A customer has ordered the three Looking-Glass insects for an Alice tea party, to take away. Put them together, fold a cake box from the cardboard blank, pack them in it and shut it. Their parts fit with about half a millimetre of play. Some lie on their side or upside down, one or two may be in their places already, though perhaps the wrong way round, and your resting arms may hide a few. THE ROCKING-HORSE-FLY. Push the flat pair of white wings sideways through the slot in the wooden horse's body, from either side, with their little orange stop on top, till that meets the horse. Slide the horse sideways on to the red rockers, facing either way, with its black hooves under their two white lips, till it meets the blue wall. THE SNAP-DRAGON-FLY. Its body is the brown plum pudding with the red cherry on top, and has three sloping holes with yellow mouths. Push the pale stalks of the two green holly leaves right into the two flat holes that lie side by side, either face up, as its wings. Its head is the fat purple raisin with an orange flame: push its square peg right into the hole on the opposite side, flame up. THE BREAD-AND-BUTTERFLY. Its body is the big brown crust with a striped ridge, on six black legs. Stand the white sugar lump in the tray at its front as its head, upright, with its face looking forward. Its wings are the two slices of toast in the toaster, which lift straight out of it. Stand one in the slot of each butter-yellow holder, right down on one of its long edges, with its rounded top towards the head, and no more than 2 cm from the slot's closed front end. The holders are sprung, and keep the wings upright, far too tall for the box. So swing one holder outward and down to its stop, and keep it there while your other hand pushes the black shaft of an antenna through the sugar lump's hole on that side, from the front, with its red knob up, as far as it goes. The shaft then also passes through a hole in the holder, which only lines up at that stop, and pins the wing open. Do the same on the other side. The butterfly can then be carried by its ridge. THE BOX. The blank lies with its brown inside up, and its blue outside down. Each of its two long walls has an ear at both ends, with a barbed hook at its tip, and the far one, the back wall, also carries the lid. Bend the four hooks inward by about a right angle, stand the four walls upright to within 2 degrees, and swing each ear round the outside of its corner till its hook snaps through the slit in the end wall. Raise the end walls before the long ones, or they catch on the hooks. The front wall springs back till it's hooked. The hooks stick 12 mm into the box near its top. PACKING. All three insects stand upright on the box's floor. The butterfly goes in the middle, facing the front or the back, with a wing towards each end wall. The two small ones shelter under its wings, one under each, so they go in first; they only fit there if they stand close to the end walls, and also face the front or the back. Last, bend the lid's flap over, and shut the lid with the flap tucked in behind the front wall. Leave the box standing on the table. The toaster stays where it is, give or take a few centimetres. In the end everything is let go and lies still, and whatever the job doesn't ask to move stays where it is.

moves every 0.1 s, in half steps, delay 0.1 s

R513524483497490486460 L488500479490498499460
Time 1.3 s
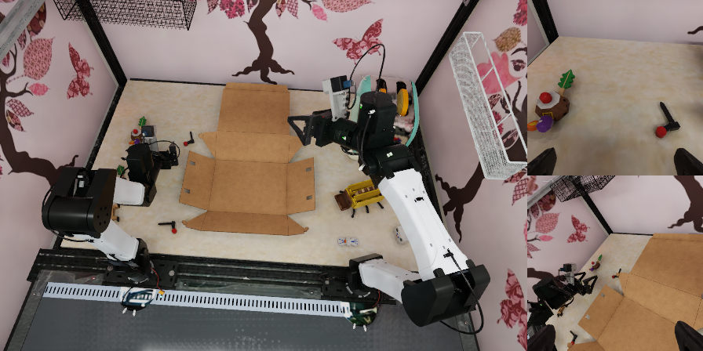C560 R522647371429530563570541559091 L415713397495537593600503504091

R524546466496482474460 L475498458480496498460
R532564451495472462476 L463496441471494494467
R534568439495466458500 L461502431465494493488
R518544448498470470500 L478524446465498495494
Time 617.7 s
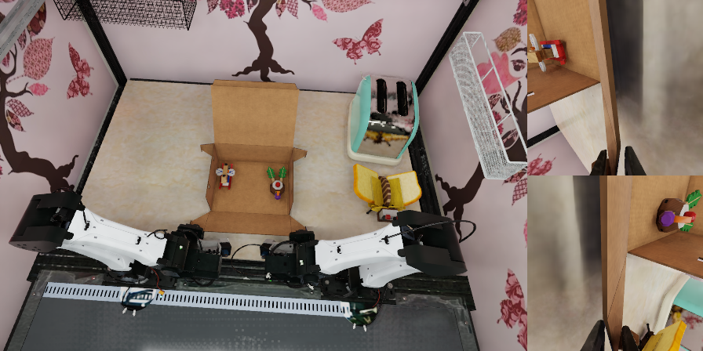C560 R528722324504568573490427568015 L452722328504567574483573434014

R498466526502500502494 L502468524500500500494
R498466524502498502491 L504470522500500500492
R493472515502496502493 L509478509500504500494
R490484505 L512488501
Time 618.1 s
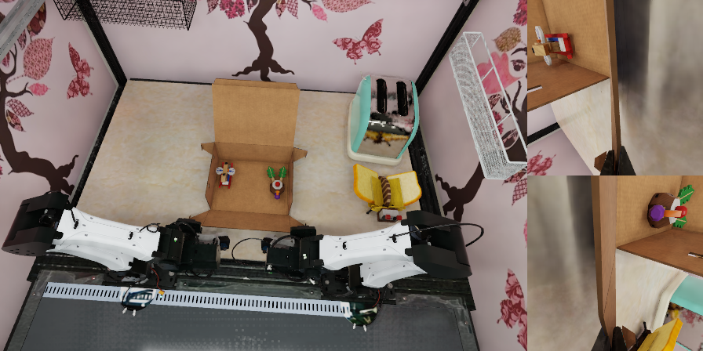C560 R529719327504567574492426567003 L451719331503567575486574434003

R492492499 L512496495496504502500
R490492499 L512496493
R490494499 L512498493
R490494499 L512496495
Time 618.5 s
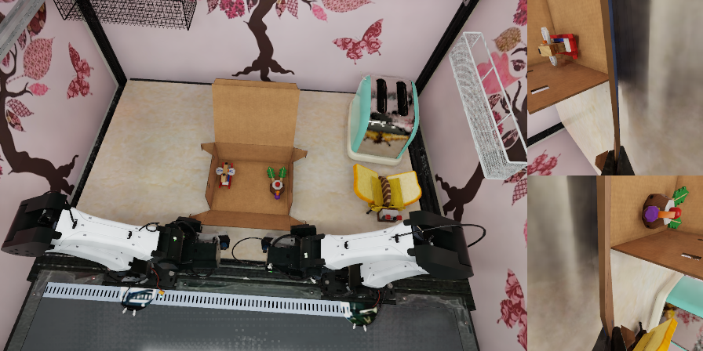C560 R529718327504566575490426566003 L451718332503566575484575435002

R492494499 L512496495
R492494497 L512496493
R492494497 L512498493
R492494499 L512496493
R492494499 L512498493
R492494499 L512496495
R490494497 L512496495
R490494497 L512498493
R490494499 L512498493
R492494499 L512498493
R492494499 L512496495
R492494497 L512496495
R492494497 L512498495
R490494497 L512498495
R490488505484498503498 L512492501484502499498
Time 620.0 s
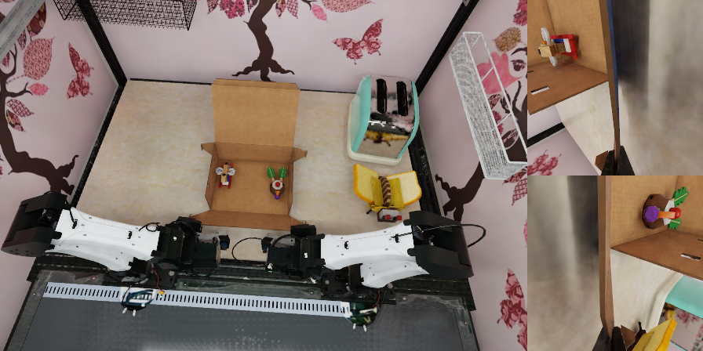C560 R529718327504566575490426566003 L451718332503566575483574435002

R491482513472498504498 L511486509472502500498
R491478517462498505498 L511482515460502499498
R489478517458494503498 L511482515458506501498
R489482513456490499498 L511486511456510503498
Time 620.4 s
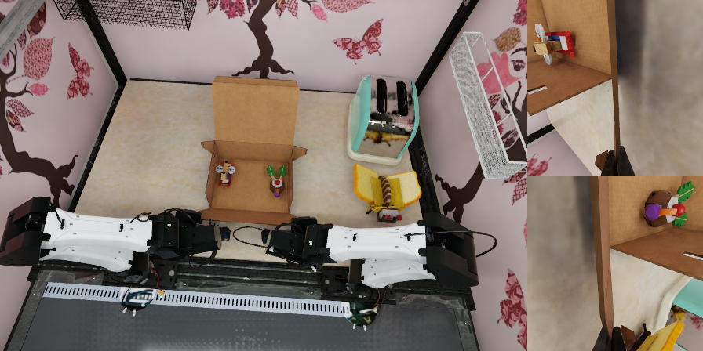C560 R529716330504574567495433574003 L451716335501574567487567427002

R491486511454488499498 L511490509454514505498
R491486511454488499498 L511492511454514505498
R493490511454486499498 L513494509454516503498
R493492509454486499498 L513498509452516504498
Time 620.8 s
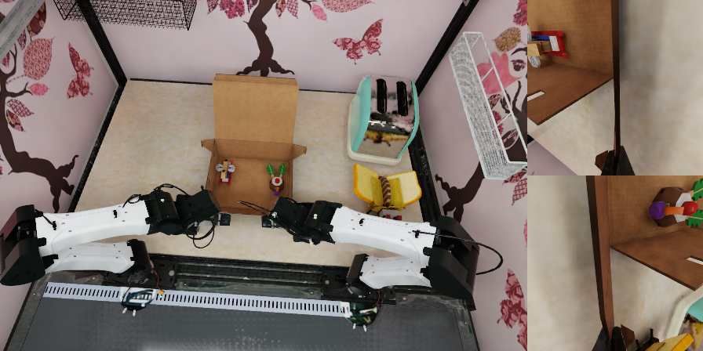C560 R529713335504586551497449586003 L451713339500586551488551415002

R493492509454486501498 L513496509452516504498
R493492509454486501498 L513498509452516502498
R493492509454486503498 L513498507454514499498
R493494509454486503498 L513500507454514499498
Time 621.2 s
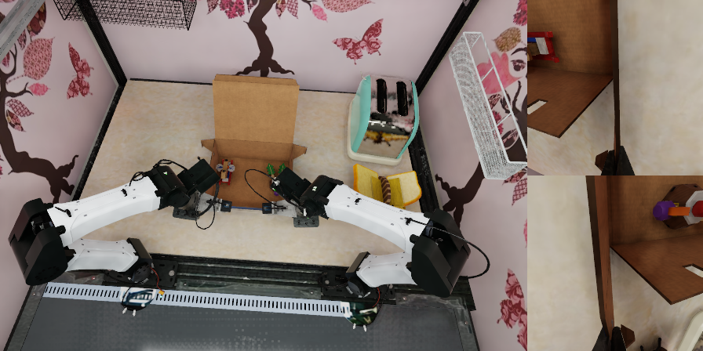C560 R529712339504595531497469595003 L451712344499595531486531406002

R493494509454486505498 L515500507454514497498
R492496507454486505498 L515500507454514497498
R492494505456486507498 L514500505456514497498
R492494499466486507498 L512498497466514497498
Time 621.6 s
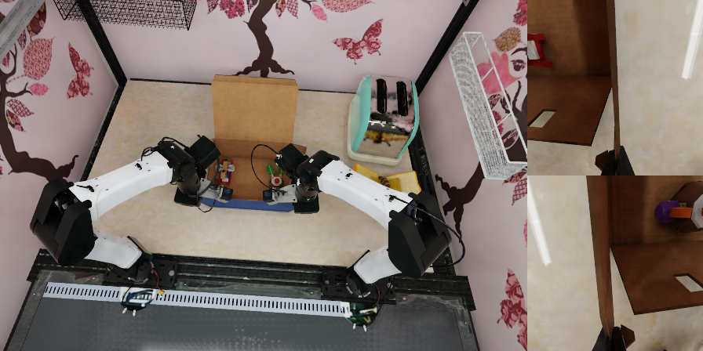C560 R529712343502599512497489599003 L451712348498599512485511402002

R491494493478474506498 L513500491478524496498
R491494489486464503498 L513500489486534495498
R491494489488456503498 L515500491488542495498
R489494491488452503498 L516500493488546495498
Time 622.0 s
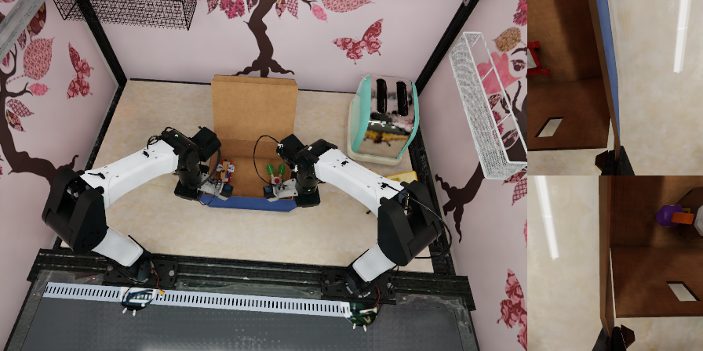C560 R529712345502600504488496599003 L451711350497600505475504403002

R491494493490450503498 L518500495490548495498
R489494493492450503498 L518500495490548495498
R489494493492450503498 L518500495490548495498
R490494495492450503498 L520500495490548495498
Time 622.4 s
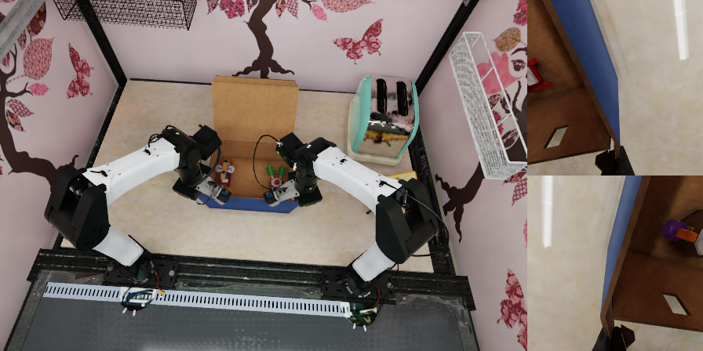C560 R529712346502600503468497595003 L452711351497600504455502411002

R490494497492448503498 L518500495490548495499
R490494497492448503498 L520500495490548495498
R488494497492448503498 L520500495490548495499
R488494497492448503498 L520502495490548495498
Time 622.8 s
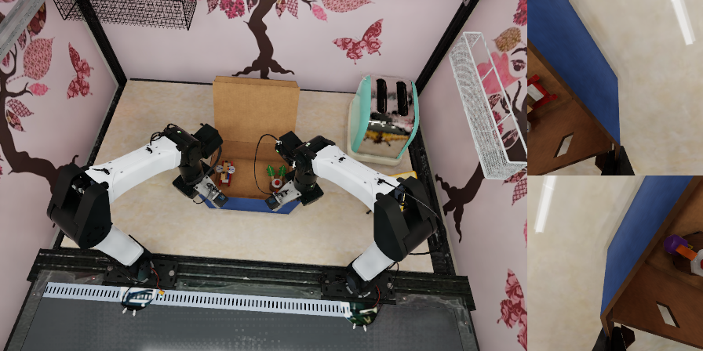C560 R528712347502600503449498586003 L453711352498600504437502422002

R490494495492462503498 L517502493490536495499
R491496493492474505498 L515502491490524495498
R493496490492484505498 L513502489490514495498
R493496488492488505498 L513502487492508495499
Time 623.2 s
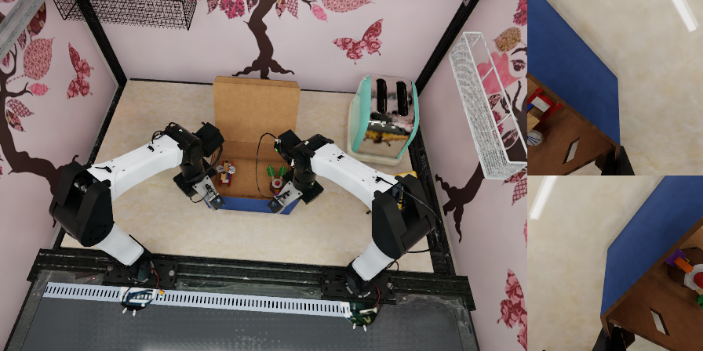C560 R527712348501600503436499577003 L454711353498600504426501433002

R493494488492490505498 L511502487492506495498
R493494488492492505498 L511502487492504495499
R493494488492492505498 L511502487490504495499
R493494488492494505498 L511502487492504495498
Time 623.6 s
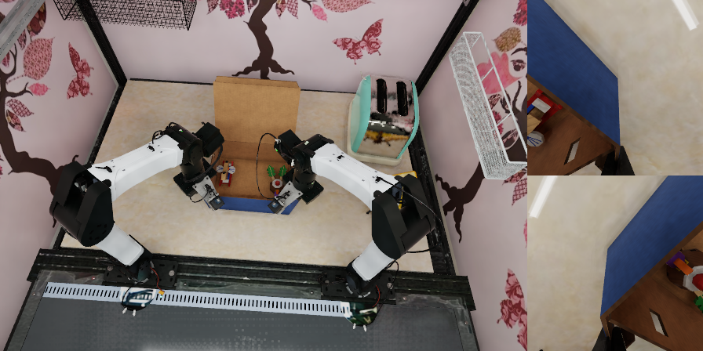C560 R527712348501600503435499576003 L454711353498600504425501434002

R493494488492494505498 L511502487492504495498
R493494488492494505498 L511502487490504495498
R493494488492494505498 L511502487490504495498
R493494488492494505498 L511502487490504495498
R493494486492494505498 L511502487490504495498
R493496486492496505498 L511500487492502495498
R493496488494498504498 L509502487492502497498
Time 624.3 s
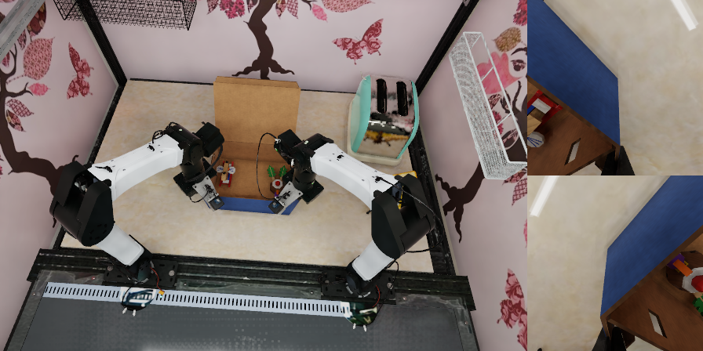C560 R527712348501600502433500575003 L454711353498600503424501434002

R493496492496498504498 L509502489494500496498
R493498492 L509502489494500496498
R496498496 L504500496498500498514
R498498498 L500500500500500500509
L500500500500500500506
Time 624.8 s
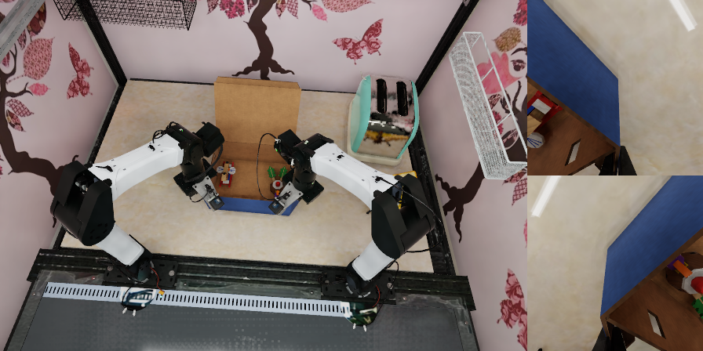C560 R527712347501600501433500574003 L454711353498600502424500435009

R496498498 L504500504
R496498498 L504488506
R496498498 L507476508504500498500
R496498498 L507462508
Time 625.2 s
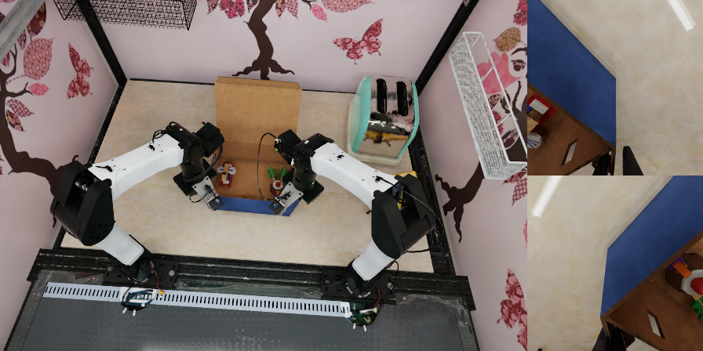C560 R527712347501600501432500574003 L454711353498600502424500435011

R496498498 L502460502
L500464498
L498468494
R496500500 L498472494
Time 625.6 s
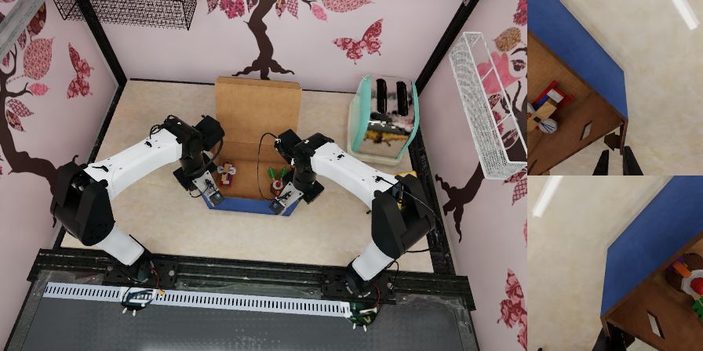C560 R527711347501600500432500573003 L455705354499600504424502435011

R496500500 L495474492
R496500500 L498474494
R496502500 L498474494
R496502500 L498474496
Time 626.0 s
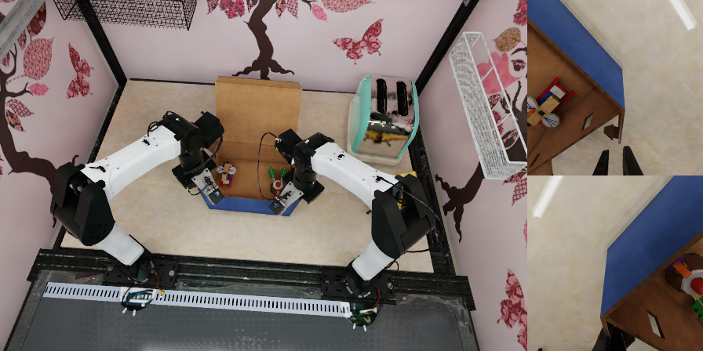C560 R527711347501600500432500574003 L455702354499600503424501435011

R496502500 L498478494
R496502500 L498484494
R496500500 L498490494
R496500500 L498492496
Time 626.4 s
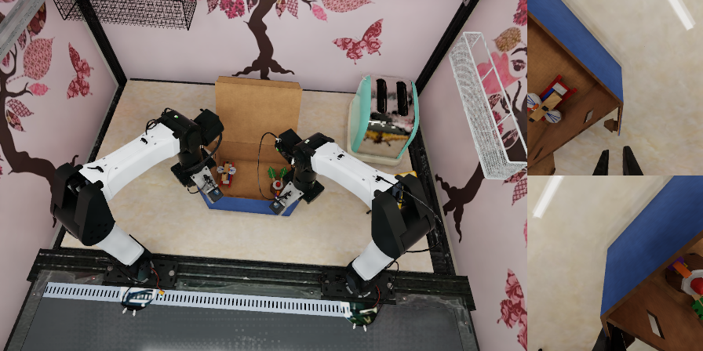C560 R527711347501600500432500574003 L455700354499600503424501435011

R496500500 L500492498
R496500500 L500492498
L500492498
L500492498
L500492498
L500492500
L502492500
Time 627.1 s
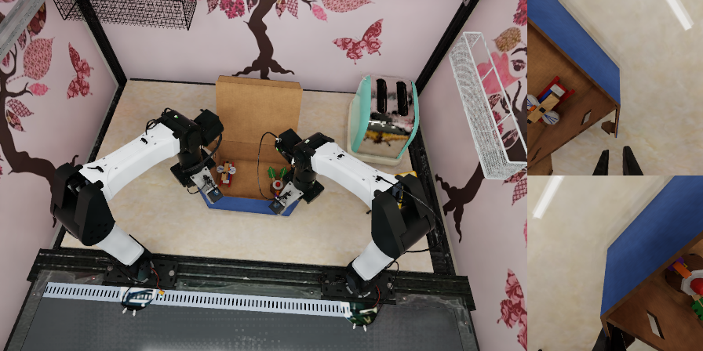C560 R527711347500600500432500574003 L454700353498600502424500435011

L502492500
L500494500
L500494500
L500496500
L500496500
L500496500
L500496500
L500496500
L500496500
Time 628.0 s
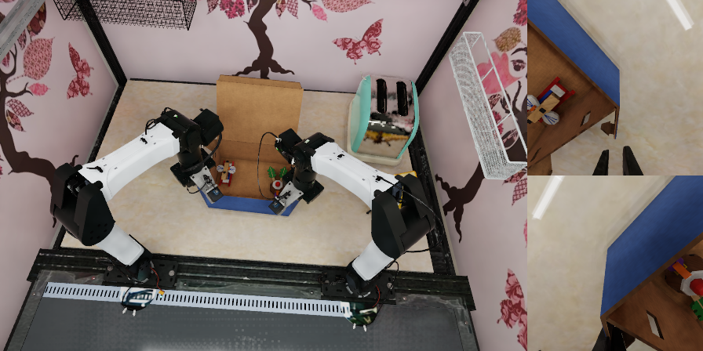C560 R527711347500600500432500574003 L454700353498600503424500435011

hold
hold
hold
L500500500500482498540
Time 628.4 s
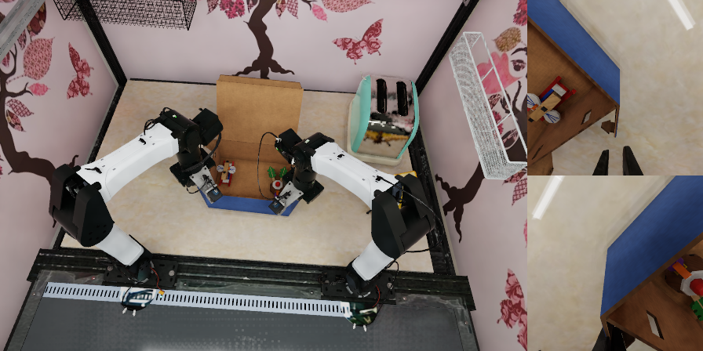C560 R527711347500600500432500574003 L454699353499600503424501435011

L502500500500466498540
L502502500500452498523
L504502500500446496500
L502502500500442496500
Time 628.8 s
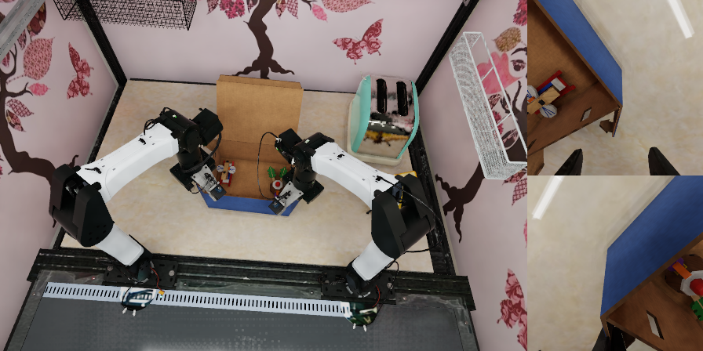C560 R527711347500600500432500574003 L454699353499600503434502425051

L504502500500440496500
L504502500500438496500
L506504500500438496500
L506504500498438496500
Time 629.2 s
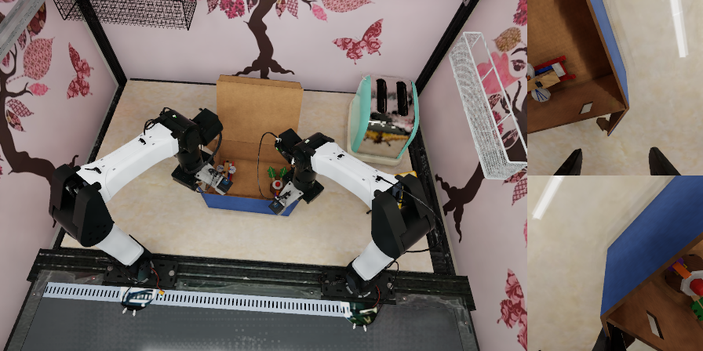C560 R527711347500600500432500574003 L454699353499600503457502410052

L506504500498438496500
L506504500498438496500
L508504499498438496500
L508506499498438496500
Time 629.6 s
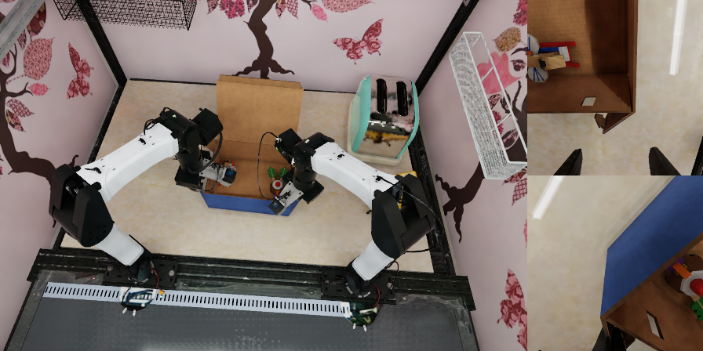C560 R527711347500600500432500574003 L454699353499600503484503401052

L508506499498438496500
L508506499498438496500
L508506499498438496500
L510506499498438496500
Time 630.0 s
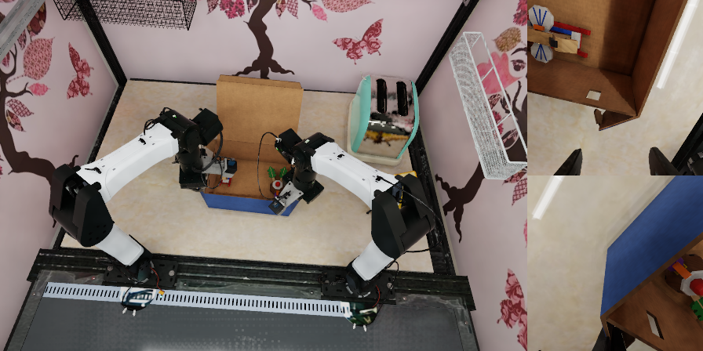C560 R527711347500600500432500574003 L454699353499600503512503401052

L510506499498438496500
L510508499498438496500
L512508499498438496500
L512508499498440496500
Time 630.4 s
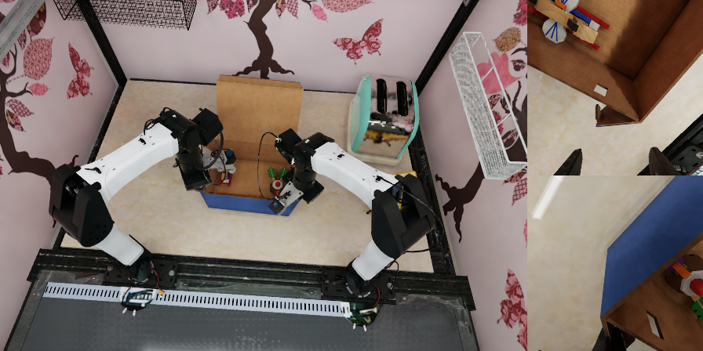C560 R527711347500600500432500574003 L454699353499600503540503409052

L512508499498440496500
L512508499498440496500
L512508499498438496500
L512510499496438496500
